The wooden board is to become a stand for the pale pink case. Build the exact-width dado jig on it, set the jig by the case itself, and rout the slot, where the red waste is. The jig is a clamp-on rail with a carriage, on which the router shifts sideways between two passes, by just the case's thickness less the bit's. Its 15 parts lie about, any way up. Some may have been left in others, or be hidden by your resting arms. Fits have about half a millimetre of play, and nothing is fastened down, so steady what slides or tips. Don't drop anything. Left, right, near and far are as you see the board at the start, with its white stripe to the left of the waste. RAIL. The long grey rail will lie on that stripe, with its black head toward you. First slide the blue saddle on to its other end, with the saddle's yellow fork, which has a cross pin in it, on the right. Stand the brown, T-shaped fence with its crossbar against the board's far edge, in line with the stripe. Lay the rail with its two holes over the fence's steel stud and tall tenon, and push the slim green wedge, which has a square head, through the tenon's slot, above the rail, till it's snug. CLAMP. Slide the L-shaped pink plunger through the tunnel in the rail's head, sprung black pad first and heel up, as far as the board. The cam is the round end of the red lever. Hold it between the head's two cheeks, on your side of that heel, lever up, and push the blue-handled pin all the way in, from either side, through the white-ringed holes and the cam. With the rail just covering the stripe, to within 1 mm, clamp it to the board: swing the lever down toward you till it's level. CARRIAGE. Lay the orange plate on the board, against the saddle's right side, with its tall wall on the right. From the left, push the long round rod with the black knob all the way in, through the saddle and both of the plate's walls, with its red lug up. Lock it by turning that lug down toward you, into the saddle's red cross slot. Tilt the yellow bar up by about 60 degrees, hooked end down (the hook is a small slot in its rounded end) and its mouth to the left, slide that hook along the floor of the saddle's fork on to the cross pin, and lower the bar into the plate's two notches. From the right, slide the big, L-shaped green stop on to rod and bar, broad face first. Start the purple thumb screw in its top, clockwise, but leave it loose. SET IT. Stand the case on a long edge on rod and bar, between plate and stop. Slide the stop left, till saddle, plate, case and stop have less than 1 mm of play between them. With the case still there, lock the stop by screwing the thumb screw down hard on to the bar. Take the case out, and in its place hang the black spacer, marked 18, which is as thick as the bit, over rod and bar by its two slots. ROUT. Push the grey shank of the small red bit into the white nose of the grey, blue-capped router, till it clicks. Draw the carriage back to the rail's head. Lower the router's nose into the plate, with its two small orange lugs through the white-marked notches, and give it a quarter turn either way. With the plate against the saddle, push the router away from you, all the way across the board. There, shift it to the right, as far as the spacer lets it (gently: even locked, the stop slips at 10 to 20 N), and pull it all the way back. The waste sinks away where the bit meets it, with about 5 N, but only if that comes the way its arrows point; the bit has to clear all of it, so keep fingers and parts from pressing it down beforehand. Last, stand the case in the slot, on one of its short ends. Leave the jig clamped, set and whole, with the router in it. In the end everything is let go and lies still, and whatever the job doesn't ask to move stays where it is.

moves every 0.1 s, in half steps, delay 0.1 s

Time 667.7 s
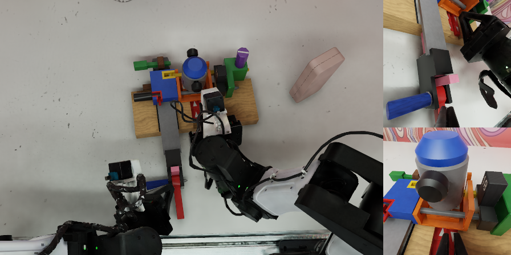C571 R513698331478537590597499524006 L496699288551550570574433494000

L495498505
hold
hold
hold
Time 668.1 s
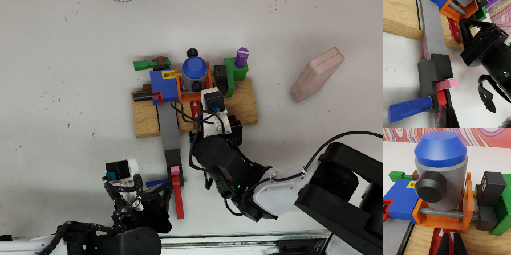C571 R513698331478537590597499524006 L496698289550548572573432495000

R498506507
R495510514
R491516523
R490524525
R493526522
R494518518
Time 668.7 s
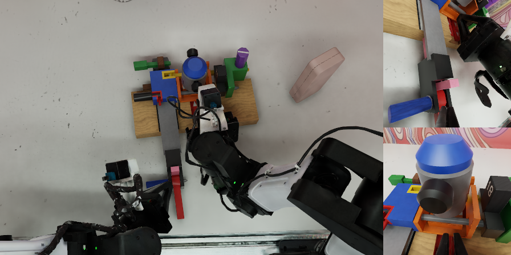C571 R511699334479537591597500523006 L496698289550548572573432495000

R494510516500496500500
R494508516
R496510517502496500500
R497510519
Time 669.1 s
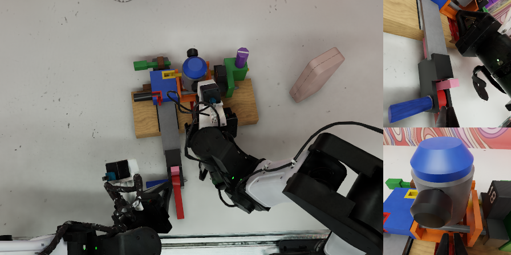C571 R511698336479536591597501522006 L496698289550548572573432495000

R495512522
R496510517
R495512514
R496512509
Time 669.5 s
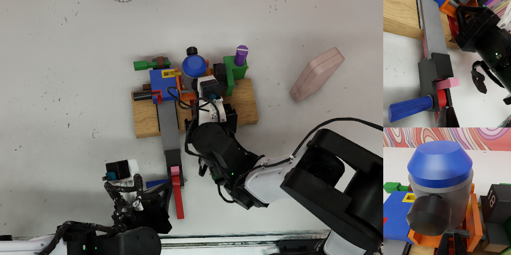C571 R511698338479535591597501522006 L496698289550549571573432495000

R496512507
R496512507
R496512507
R497512505
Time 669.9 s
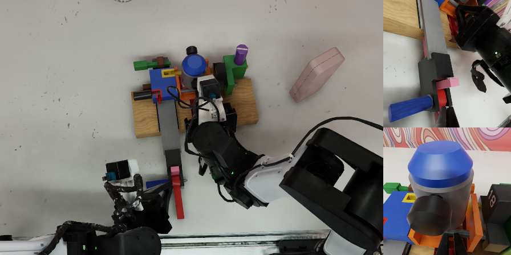C571 R511698338478535591597501523006 L496698289550549571573432495000

R499512502
R500510500
R501508498
R501506498
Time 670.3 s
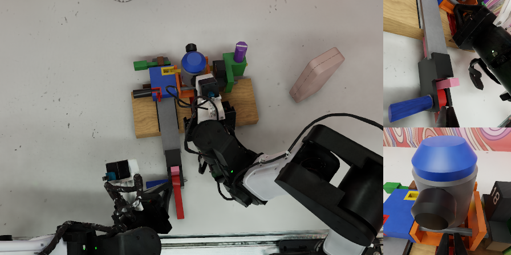C571 R510699339477535591597501524006 L496698289550549571573432495000

R501506498
R504506499
R504504499
R502504500
R502504500
R502504500
R502504500
R502504500
R502504500
R503508495497500497506 L501502506
R502510493497500497506 L504502509
R505508497497500497511 L507504513
R506500499500502500508 L511506512
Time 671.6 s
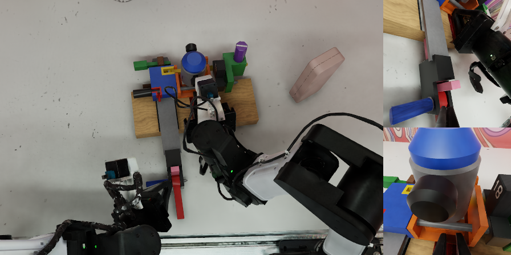C571 R510701338477537590597499525013 L495698290550549572573432495000

R508496500500502500511 L517508510
R513496501502504500507 L519508512
R513498501 L518502508
R512498499502504500507 L519502510
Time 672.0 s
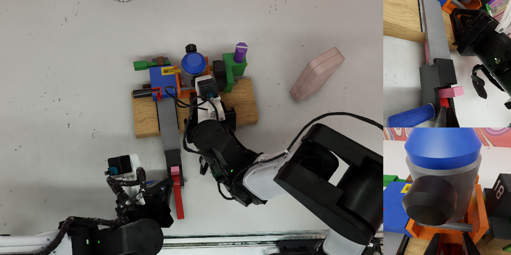C571 R511701339477538590597499525025 L496700292549549572574433496000

R514498499501504498507 L519502510
R514498499 L516504508
R518500500501506498507 L514502505
R523500501501508498507 L511500501
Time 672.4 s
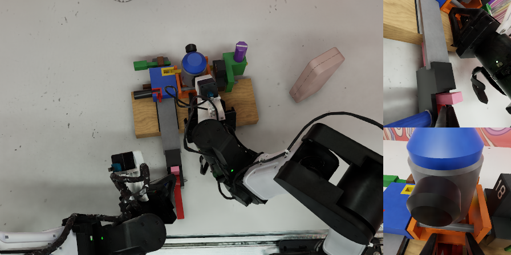C571 R510701339476538590597499526032 L497700293549549572574433496000

R525500500501508498516 L510500500
R527500502501510496513 L508500500
R530500503501512496508 L508502500
R532500503503514495500 L506502501
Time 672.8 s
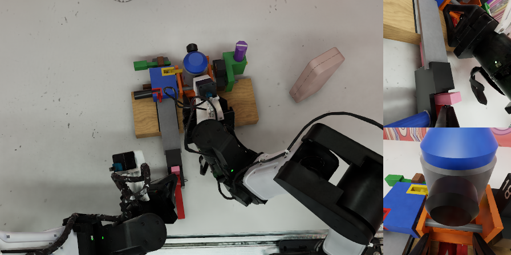C571 R509701338474538589596500528047 L498700293550549572573432495000

R532500503503514495500 L504500499
R532500503503514495500
R532500503501514496509
R530500503501512496509
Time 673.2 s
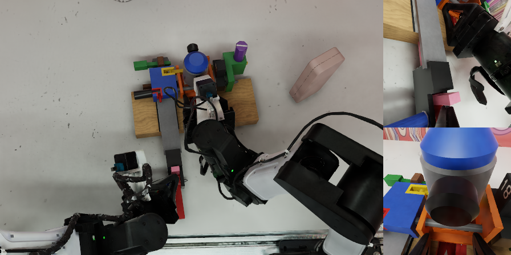C571 R509701338475538589596500527047 L499700293550549571573432495000

R525500502501510496508
R521500503501508496508
R513500503501506498507
R507500502500504498507
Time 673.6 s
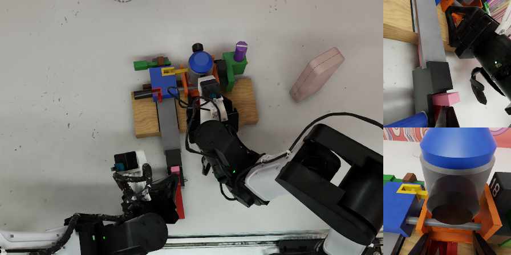C571 R512701338478537590597499524048 L499700293550549571573432495000

R507500502500504498507
R506500501500504498507
R507500502500502498507
R504500501500502498507
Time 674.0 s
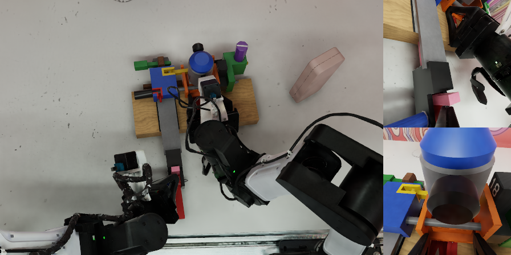C571 R512701338479538590597498524049 L499700293550549571573432495000

R504500501500502500507
R504500501500502500507
R502500501500502500507
R502500501500502500513 L501502504
R502500501502502500513 L503504505
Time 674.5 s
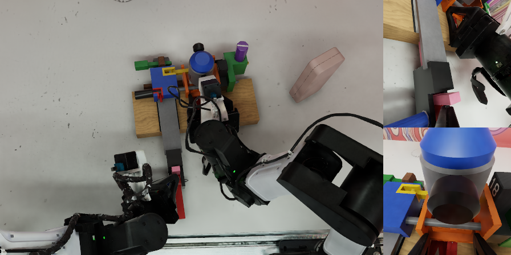C571 R512701338479538590597498523049 L499700293550549571573432495000

R502502493500500500513 L503504503
R500502484500500500513 L503504503
R504504474500500500513 L501504504
R504506466500498500513 L499504504
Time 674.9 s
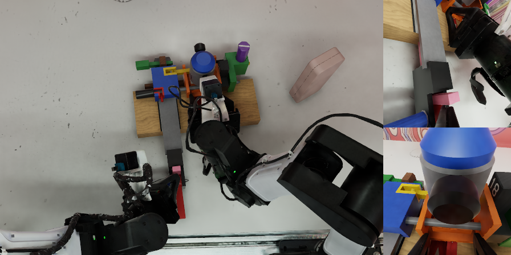C571 R513701338481538591598498522049 L499700293551548571573432494000

R498506457500494500513 L499504504
R488506451500492500512 L499504504
R483506447498488500512 L497504505
R480506443497486503512 L497502505
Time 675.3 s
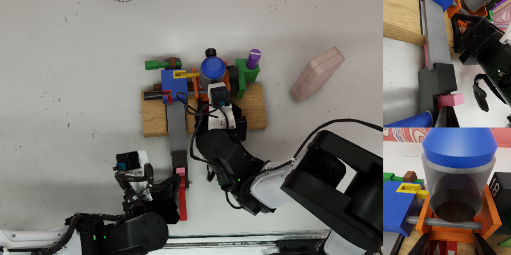C571 R518701335486536592599497516049 L500701293552549570573432494000

R477506442497484503512 L495500505
R471506439497482503512 L496500507502494501500
R466504445495482505500 L495498505
R455504443494478508500 L495498505
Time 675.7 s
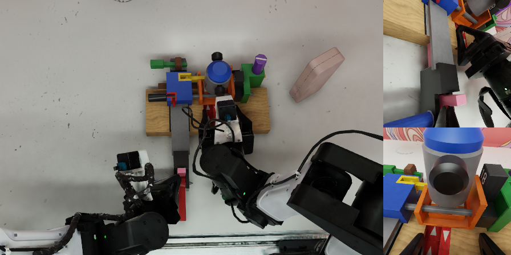C571 R522701329492535593599493512061 L500701293552549570573432494000

R450506440492474510500 L495498505
R446502441493474514500 L495498505
R442492446497474519500 L495498505
R439492445495474522500 L495498505
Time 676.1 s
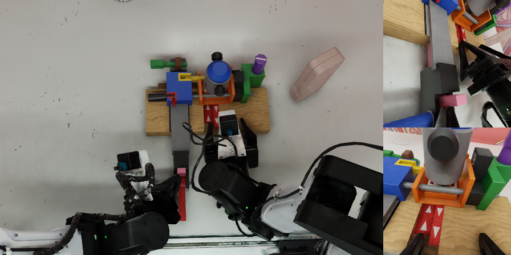C571 R525703322494537593599488511061 L500701293551549570573432494000

R438492458495474522500 L495498503
R439490461495476522500 L497498503
R439492461493476522500
R439492459493474522500
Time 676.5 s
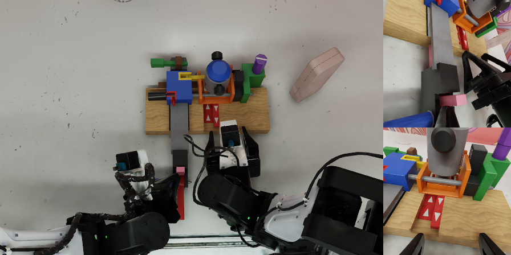C571 R525702318494536593599487511061 L499701294550549572574433495000

R438494466493474522500
R439496468493476520500
R438496466491476521500
R437496462491474521500
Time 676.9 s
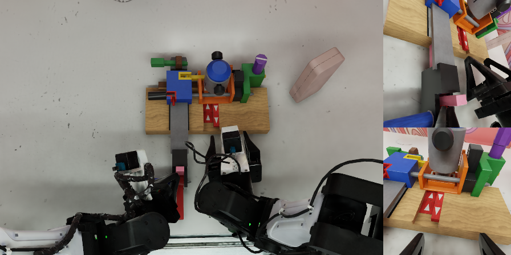C571 R526702315494535593599487511061 L499701294549549572574433495000

R437494462491474523500
R440498465491476521500
R439500472491476521500
R440500475491476521500
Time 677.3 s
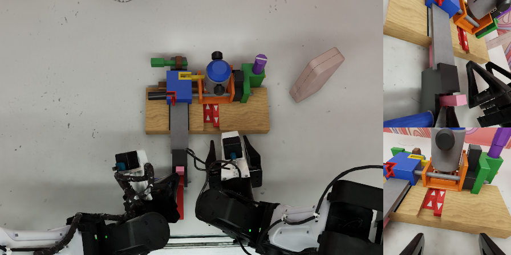C571 R526701313494535594599488511061 L499701294549549572574433495000

R437500478489476521500
R437500478489474521500
R435500479489474521500
R439500480490476519500
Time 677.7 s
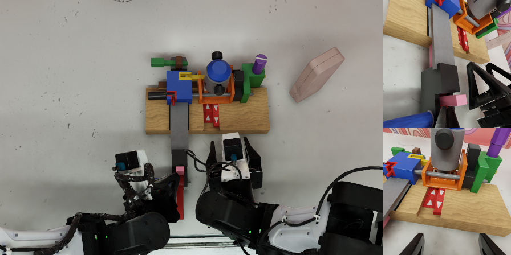C571 R525701312493535594599489512061 L499701294549549572574433495000

R447502486490480517500
R458502490491484515500
R468502496492488510500
R480504495493490506500
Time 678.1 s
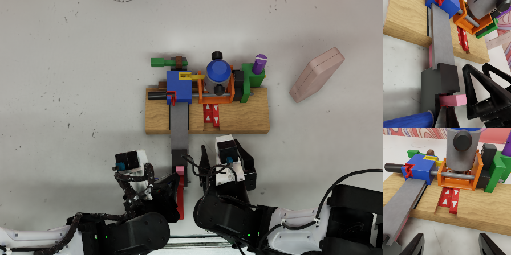C571 R520701311485536592598495518061 L499701294549549572574433495000

R487504497496494501500
R495504497
hold
hold
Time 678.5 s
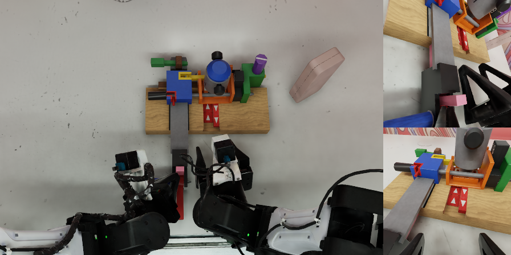C571 R518701310481537591598498522061 L499701294549549572574433495000

R504502501
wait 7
R509488502500500498493
R516476504500502498493
R517456504500502498486
R517448502500500498486
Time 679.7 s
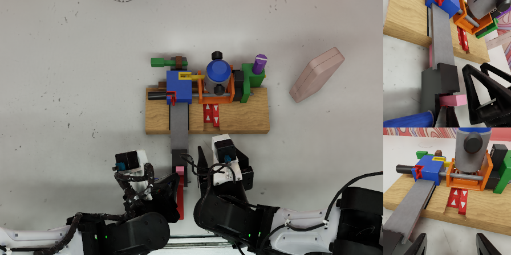C571 R518698310480537591598499522053 L499701294549549572574433495000

R514434507498500492486
R507424513497498486486
R497414523490492469486
R493414531484484452486
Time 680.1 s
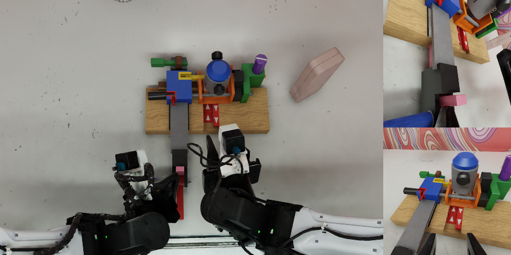C571 R518685312480535592598502521031 L499701294549549572574433495000

R489428538475474430486
R489444540466464414487
R488476542457454401489
R485504541450448397492
